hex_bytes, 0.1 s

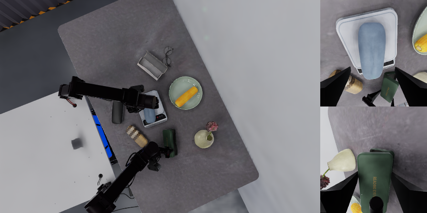R 50 1095 -176, 73 69 3, -68 73 -7, 66. L -70 1030 63, 21 97 -14, 97 -19 15, 87. Camera 1147, 1 100 7, 100 -1 0

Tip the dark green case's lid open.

7FE8317EA8B27FB80751280080080080080080000E
